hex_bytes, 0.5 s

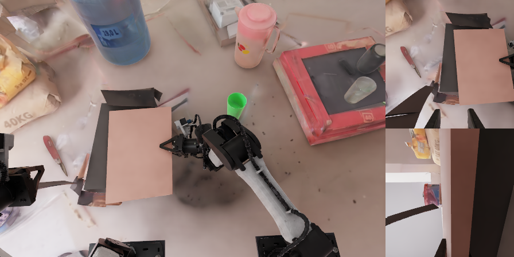R -152 830 296, -99 15 6, 15 99 0, 12. L -380 490 123, -2 75 66, 100 -1 4, 28. Camera 911, -4 91 41, 100 5 0

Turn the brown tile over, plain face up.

6EC8928347BD72D873FFA800800800800800800B3E
